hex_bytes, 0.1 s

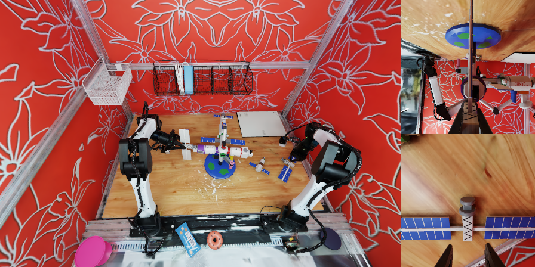R 529 791 483, -7 100 6, 63 -1 78, 37. L -83 690 488, 87 49 -10, 10 3 99, 16. Camera 863, 0 77 64, 100 -1 0

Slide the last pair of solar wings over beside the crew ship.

8008008008008008009907FD7FC805800800800FFF
